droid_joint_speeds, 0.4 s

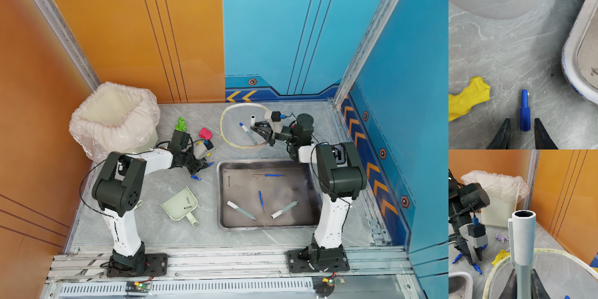R joints 4 116 59 57 -66 -8, 451 -118 191, 34 94 -1, 93 -33 14, 14. L joints -20 113 63 -10 25 34, 388 85 28, 28 -56 -78, -88 -47 2, 25. Camera -120 -8 912, 55 1 -84, -2 -100 -2

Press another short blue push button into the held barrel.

[0.00, 0.00, 0.00, 0.00, 0.00, 0.00, 1.00, 0.00, 0.05, -0.02, 0.07, 0.00, 0.00, 0.73]
